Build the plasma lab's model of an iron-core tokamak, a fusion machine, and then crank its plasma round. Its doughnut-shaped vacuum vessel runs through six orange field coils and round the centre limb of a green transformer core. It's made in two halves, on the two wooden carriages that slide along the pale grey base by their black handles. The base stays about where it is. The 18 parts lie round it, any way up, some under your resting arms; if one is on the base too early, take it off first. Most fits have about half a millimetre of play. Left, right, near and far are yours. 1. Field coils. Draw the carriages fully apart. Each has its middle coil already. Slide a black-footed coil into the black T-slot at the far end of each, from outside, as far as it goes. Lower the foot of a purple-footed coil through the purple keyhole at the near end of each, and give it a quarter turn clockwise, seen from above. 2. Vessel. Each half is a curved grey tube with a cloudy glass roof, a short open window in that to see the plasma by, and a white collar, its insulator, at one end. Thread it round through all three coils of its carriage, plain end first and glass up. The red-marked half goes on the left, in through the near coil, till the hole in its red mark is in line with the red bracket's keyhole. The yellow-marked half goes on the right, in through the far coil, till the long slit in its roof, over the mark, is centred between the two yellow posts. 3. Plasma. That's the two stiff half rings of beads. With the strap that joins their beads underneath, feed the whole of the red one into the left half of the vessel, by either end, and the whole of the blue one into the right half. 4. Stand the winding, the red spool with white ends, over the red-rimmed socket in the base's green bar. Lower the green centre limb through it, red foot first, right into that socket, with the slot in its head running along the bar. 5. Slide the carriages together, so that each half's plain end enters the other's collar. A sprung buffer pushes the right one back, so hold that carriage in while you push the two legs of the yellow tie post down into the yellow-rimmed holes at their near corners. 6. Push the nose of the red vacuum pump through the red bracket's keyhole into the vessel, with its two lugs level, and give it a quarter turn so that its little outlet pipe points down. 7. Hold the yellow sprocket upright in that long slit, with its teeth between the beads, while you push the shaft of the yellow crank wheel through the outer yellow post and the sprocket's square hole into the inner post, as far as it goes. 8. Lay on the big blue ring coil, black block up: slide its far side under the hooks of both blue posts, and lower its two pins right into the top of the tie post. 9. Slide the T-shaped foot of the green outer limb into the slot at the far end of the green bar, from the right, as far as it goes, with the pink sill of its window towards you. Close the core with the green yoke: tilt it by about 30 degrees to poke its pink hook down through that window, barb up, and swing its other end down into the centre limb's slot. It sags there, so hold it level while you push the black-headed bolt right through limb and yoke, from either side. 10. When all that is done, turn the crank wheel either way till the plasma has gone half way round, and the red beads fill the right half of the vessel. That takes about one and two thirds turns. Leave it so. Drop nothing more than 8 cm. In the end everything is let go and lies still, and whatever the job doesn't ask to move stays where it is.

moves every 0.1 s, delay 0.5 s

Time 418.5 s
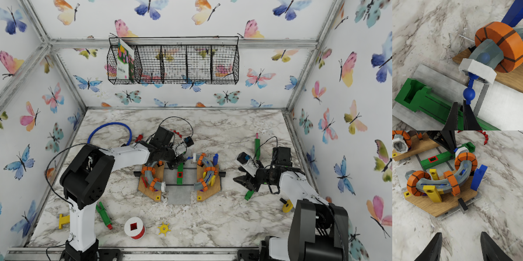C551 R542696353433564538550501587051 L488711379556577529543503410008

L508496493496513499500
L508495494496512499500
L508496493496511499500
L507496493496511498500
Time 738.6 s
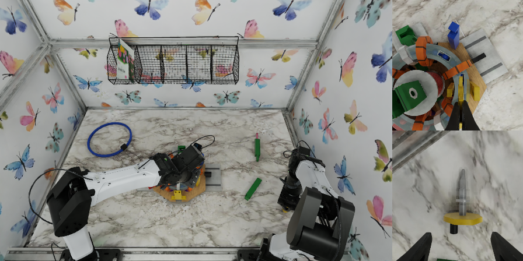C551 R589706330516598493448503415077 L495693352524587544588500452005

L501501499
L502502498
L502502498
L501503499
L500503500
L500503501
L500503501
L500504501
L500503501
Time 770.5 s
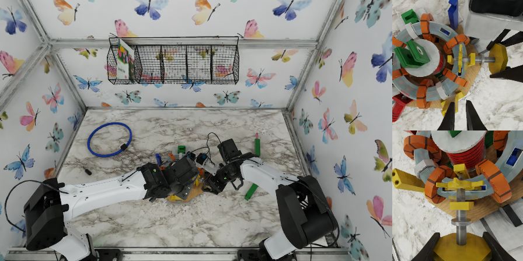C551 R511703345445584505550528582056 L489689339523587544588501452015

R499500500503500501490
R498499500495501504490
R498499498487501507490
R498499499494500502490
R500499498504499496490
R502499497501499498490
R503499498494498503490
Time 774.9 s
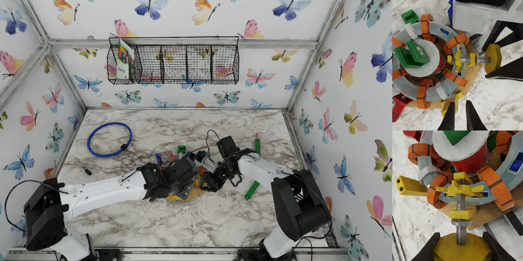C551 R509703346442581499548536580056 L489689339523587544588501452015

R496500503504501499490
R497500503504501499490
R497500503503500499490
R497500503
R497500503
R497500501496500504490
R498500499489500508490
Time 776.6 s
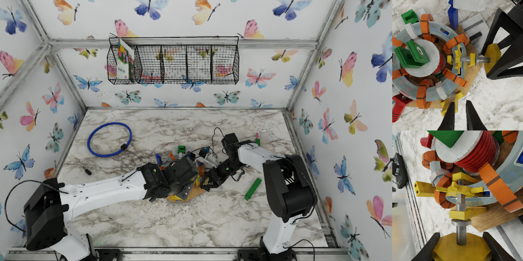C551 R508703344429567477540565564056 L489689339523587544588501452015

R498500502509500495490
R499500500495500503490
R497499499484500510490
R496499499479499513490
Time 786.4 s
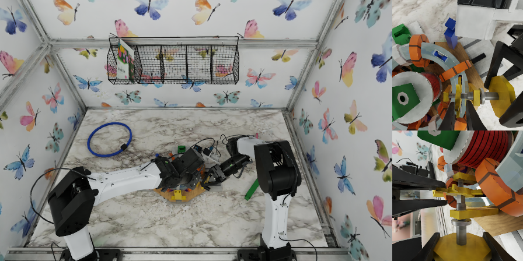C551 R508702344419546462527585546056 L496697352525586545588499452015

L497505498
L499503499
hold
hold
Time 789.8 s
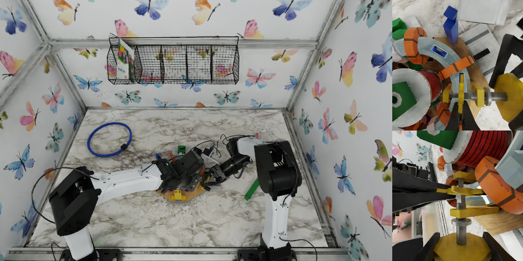C551 R508702344419545462527585544055 L495700351524586544587500451005

R497500503
R497500503
R497500503 L501499500
R497500503
R497500503
R497500503
R497500503
R497500503
R497500503
R497500503
R497500503
R497500503
R497500503
R497500503
R497500503
R497500503
R497500503
R497500503
R497500503
R497500503
R497500503
R497500503
R497500503
R499500501 L501499501500500500514
R500500499 L500500500
R500500499500500500514
R500500499500500500505 L498507496498501501491
L498508495497501501491
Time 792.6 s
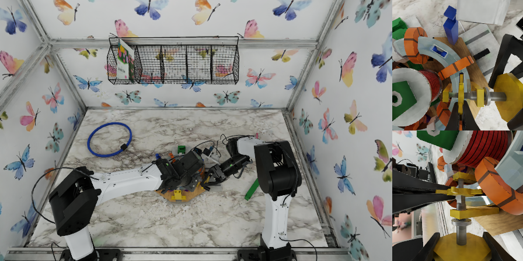C551 R508702344419546462528585544055 L495700351524587544588500452005

R504502503 L498508494497501501495
R504500503 L498507494497501501500
R504500503 L498507494497501501500
R504500503 L498508495497501501500
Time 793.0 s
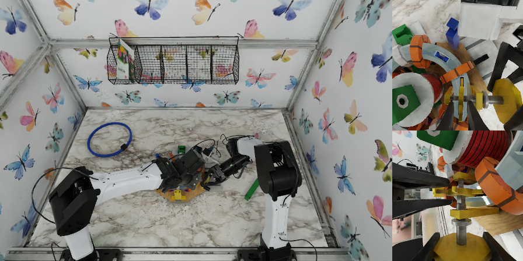C551 R507701343419544462526586544064 L496697352524585547588501453014

R503500503 L498507495
R503500502 L498506496
R503500502 L498504497
R503500502 L499503499
R502500501 L499502499
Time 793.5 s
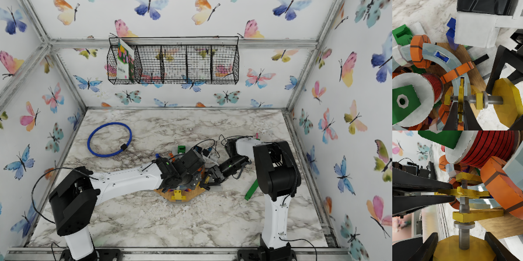C551 R507702343419545462526585545061 L496698352524585546588501453009

hold
hold
hold
R501501501
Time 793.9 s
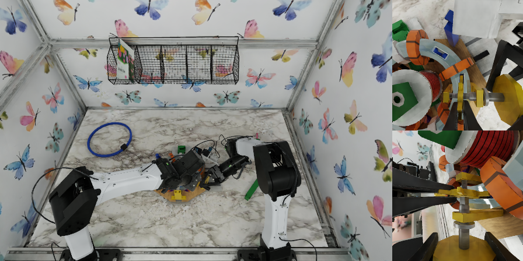C551 R507702343419545462526585545061 L495699351524586544588500452009

R501502500
R500502500
R500502500
R500502500500500500495
R500502500500500500495
R500502500500500500495
R500501499499500500495
R500501499499500500495
R500500499499500500495
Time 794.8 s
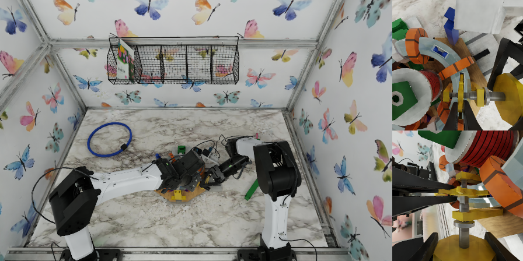C551 R507702343419545462527585544059 L495699351524587544588501452009

R500501499499500500508
hold
hold
hold
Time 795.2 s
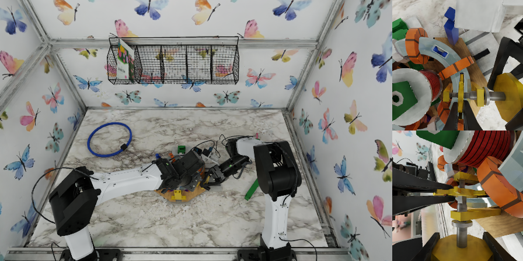C551 R508702343419546462527585545056 L495699351524587544588501452009

R499500500
L501500500
R498500500
R498500501
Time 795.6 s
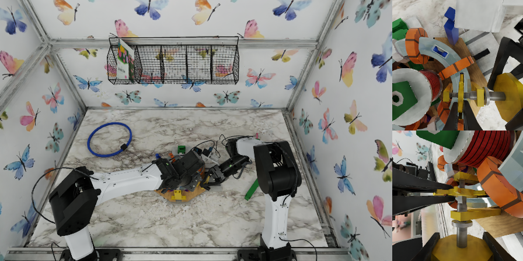C551 R508702343419546462527585545056 L495700351523587544588501452009

R498500501
R498500502
R497500502
R497500502
R497500502
R497500502
R497500502
R497500502
R497500502
R497500502
R497500503
R497500503
R498500503
R498500502
R498500502
R498500502
R498500502
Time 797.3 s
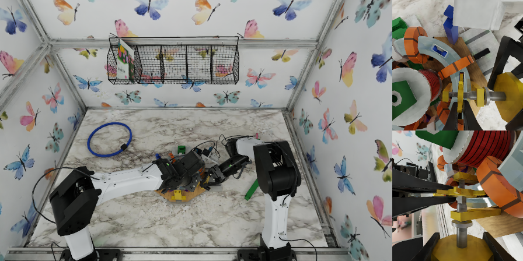C551 R508702343420545462527586544056 L495700351523587544588501452009

R499501503506500499500
R499502504511500496500
R499502503507500499500
R499501502502499502500
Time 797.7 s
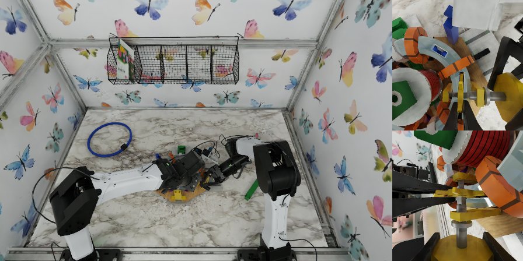C551 R507702343420545462528586543056 L495699351523587544588501452009

R499500501496499505500
R499500501493499507500
R500500501498500505500
R501500501505500501500
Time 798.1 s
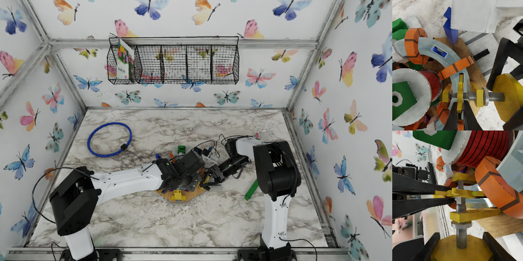C551 R507702343420547462529585544056 L495699351524587544588501452009

R501501502511500498500
R501502503515500496500
R501501502510500498500
R501501502504499501500
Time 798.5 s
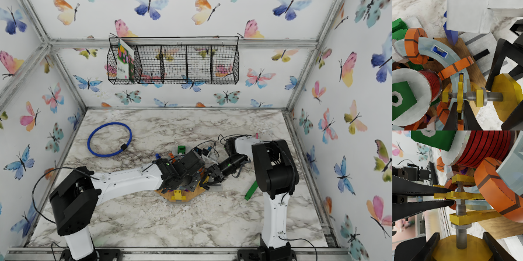C551 R507702343420544460528587540056 L495699351524587544588501452009

R501501501497499505500
R500501500494499507500
R500501501499500505500
R501501501506500501500
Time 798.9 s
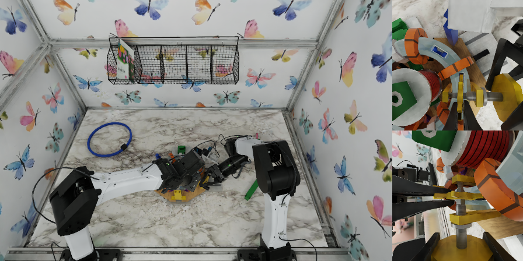C551 R507702344420546462529586543056 L495699351524587544588501452009

R501502502511500498500
R501502503515500496500
R501502502510499498500
R501501502503499502500
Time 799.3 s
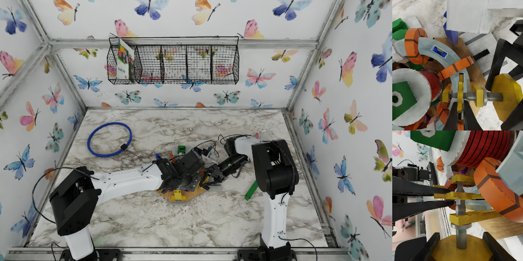C551 R507702343420544460528587540056 L495699351524587544588501452009

R501501501501499503500
R501501501501499503500
R501501501502499503500
R501501501502499503500
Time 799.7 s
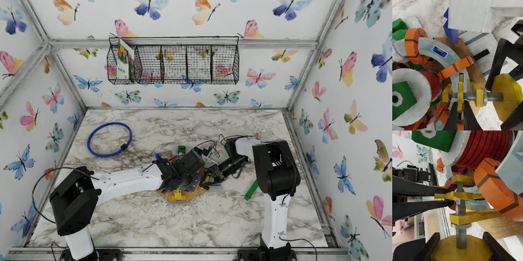C551 R507702344420547463530585543056 L495699351524587544588501452009

R501501501502499503500
R501501501502499503500
R501501501502499503500
R501501501502499502500
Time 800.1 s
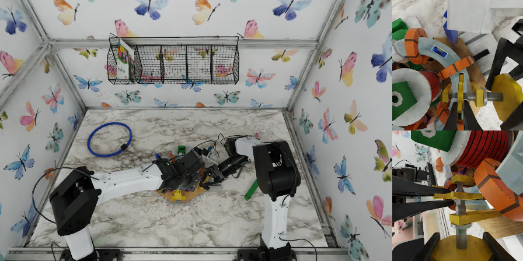C551 R507702344420547462530586543056 L495699351524587544588501452009

hold
hold
hold
hold
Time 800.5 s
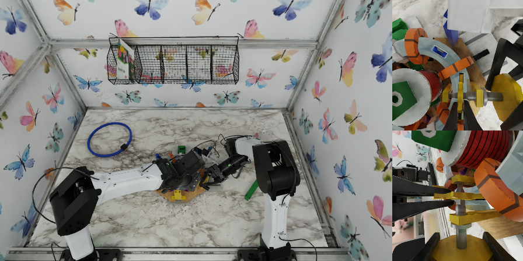C551 R507702344420545461528586542056 L495699351524587544588501452009

R500500500501500500518 L500500500500500500509
R500500499500500499518 L500500500500500500509
R501501499499500498511 L500500500500500500505
R502503498499500496500
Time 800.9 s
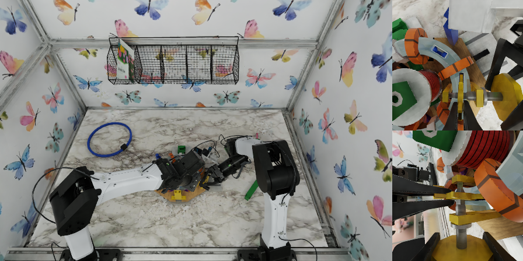C551 R507702344419545461527586543056 L495699351524587544588501452009

R502503498499500496500
R502503497498500496500
R502503497498500496500
R502503497499500496500
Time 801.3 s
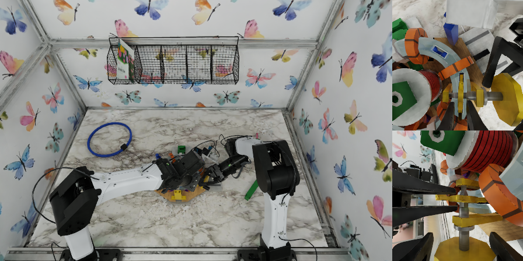C551 R506702344418543462525587544073 L495699351524587544588501452017

R502503498499500497500
R502502498
R502500498
hold
hold
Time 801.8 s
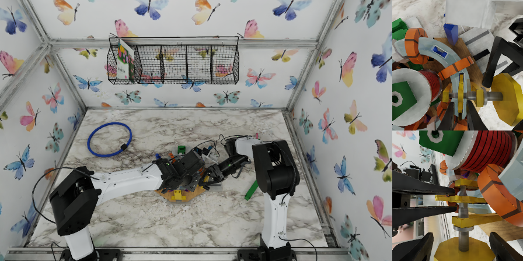C551 R506702344418543462526587543073 L495699351524587544588501452017

hold
hold
hold
hold
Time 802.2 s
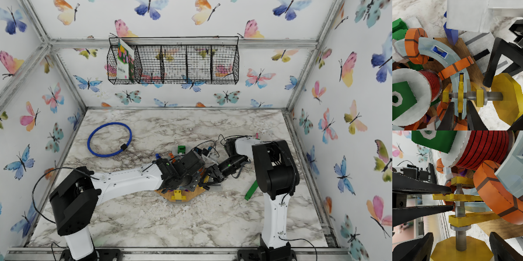C551 R507703344419545462528586542073 L495699351524587544588501452017

hold
hold
hold
hold
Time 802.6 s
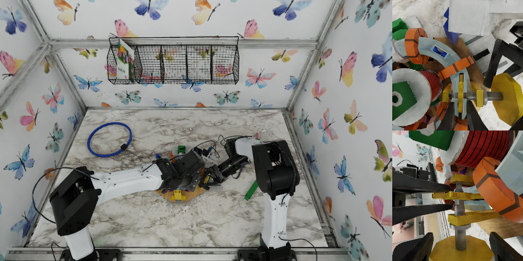C551 R507703343419545461528586542073 L495699351524587544588501452017

R501499501 L500499499
R503499502 L499497499
R507496504 L498492496
R511493505 L496487494
R519488510501500499500 L493477492
R525486513503500497500 L490468492
R531483511505500493500 L484459502501500499520
R534482507507501489500 L479455513500500500520
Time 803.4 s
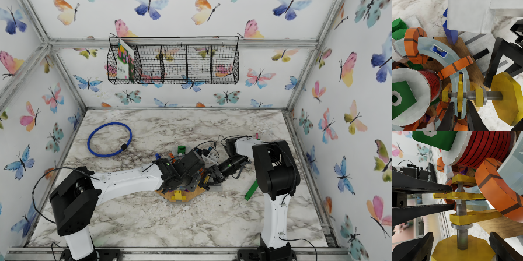C551 R507702343419545461528586542073 L495699351523587544588501452017

R526484503506500490500 L481466513499501500511
R523484503507501489500 L474474518497502502500
R523488503507502488500 L470479518496503503500
R526489504507504486500 L469475523496504502500
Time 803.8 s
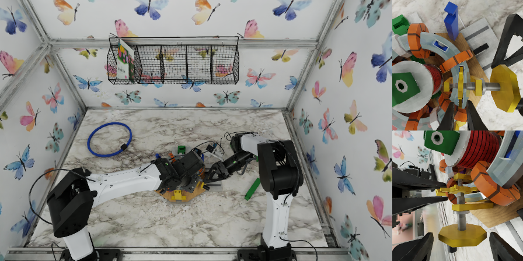C551 R514699347419547464530585544073 L494694348522587543587501452026

R521491504505504489500 L478479517497504501500
R522492503504506488500 L477486516497505501500
R524493502504507487500 L473492516495506502500
R527491503505508486500 L469494520495506501500
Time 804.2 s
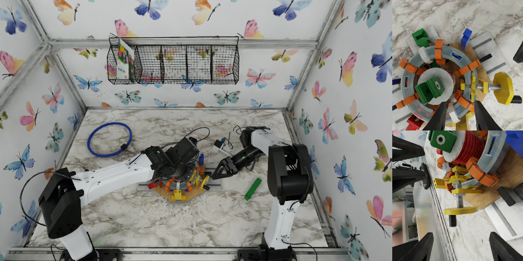C551 R521693348424557470539577550073 L488686355521588543588502453037

R529490503506509485500 L466499525496505501500
R529491503506510485500 L468509523496506501500
R529493502505510485500 L470516522495507501500
R522497502503508489500 L480514515496506500500
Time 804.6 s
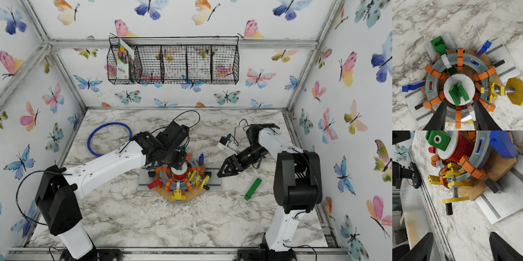C551 R527689349429567479549568554073 L481680362520589541588502452037

R521497503504508489500 L479514515497506499500
R523497503504509489500 L477513516498506498500
R526494504506511487500 L470516521498506497500
R522494505505509490500 L475517516498505498500
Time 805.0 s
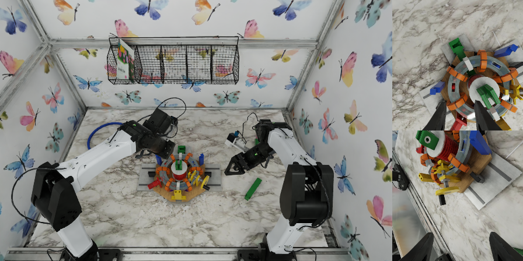C551 R535685350436576489560558555073 L470679371519590540588502452037

R522494505506510490500 L476519514498506498500
R523494505505511490500 L476519513499506497500
R527492505507512488500 L470519516499506496500
R521493506506510490500 L474516513499505497500
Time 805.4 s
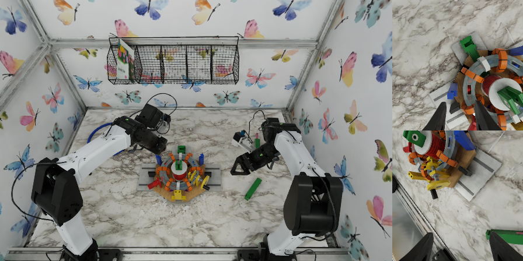C551 R541682349444583498569549553073 L462682377519591537587502451037

R522493505506511490500 L474516512500505496500
R523494504506512490500 L474516510500506496500
R527492504507513489500 L468518512500506495500
R522492505506511491500 L473515510500505496500
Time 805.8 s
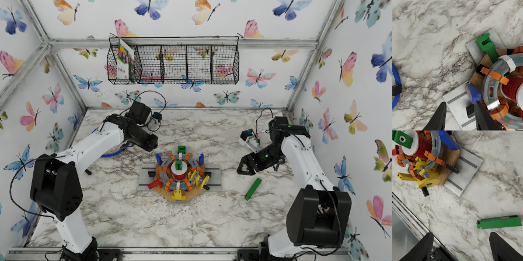C551 R547679348452587507578539549073 L453686382520591536586501450037

R522492505506511491500 L473516508501506496500
R524491505506512491500 L473516506501507495500
R527489504508514490500 L468517507502506495500
R522491505507512492500 L473515506501505495500
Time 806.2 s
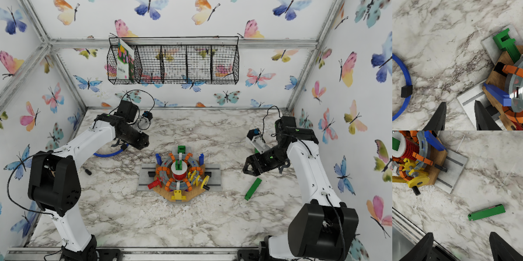C551 R553675347462591518586527543073 L441691388521591535586500449037

R521491504507512492500 L473515504502505495500
R522491505507512492500 L473515503503506495500
R524491504507513491500 L470515502503506495500
R521491506507511493500 L473514502503505495500
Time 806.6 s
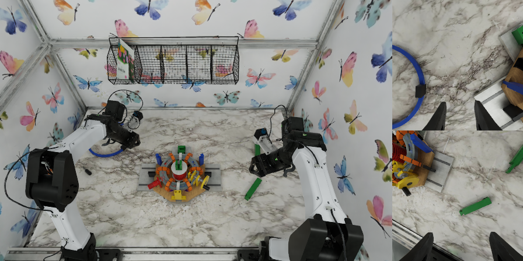C551 R559671346472592526592518536073 L430694391523591536586499448037

R517493507506509494500 L480514501503505495500
R515495508505508495500 L487514501503506495500
R513496508504507496500 L489513501503505495500
R512495508504507496500 L489513501502504496500
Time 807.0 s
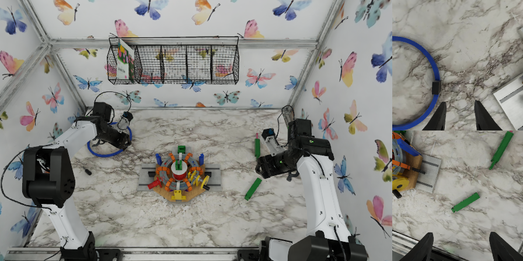C551 R564668344481592533595510528073 L419698393525590537585498448037

R510496509504505497500 L494510499502504496500
R509497510504504497500 L499510499501504496500
R508498510504504498500 L502511500501503496500
R507498510503504498500 L503513500501503496500
